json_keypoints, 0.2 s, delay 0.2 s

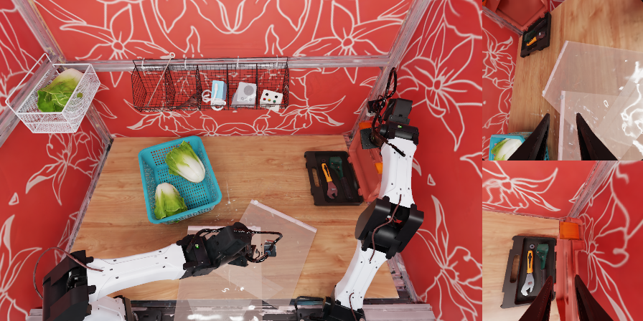R 507 -490 252, 64 -19 -75, -1 -97 23, 33. L 198 -72 146, 48 -53 -69, -83 -3 -56, 39. Camera -92 -48 913, 61 0 -79, -1 -100 -1
{"right": {"points": [430.5, -467.7, 341.6, 507.6, -464.6, 246.0, 507.0, -515.7, 258.3]}, "left": {"points": [139.8, -8.2, 229.4, 172.9, -73.2, 129.6, 222.2, -71.6, 162.5]}}

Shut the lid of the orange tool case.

{"right": {"points": [431.3, -482.8, 340.5, 509.0, -479.0, 245.5, 509.3, -529.8, 258.0]}, "left": {"points": [139.7, -8.1, 229.4, 172.7, -73.2, 129.7, 222.3, -71.6, 162.8]}}
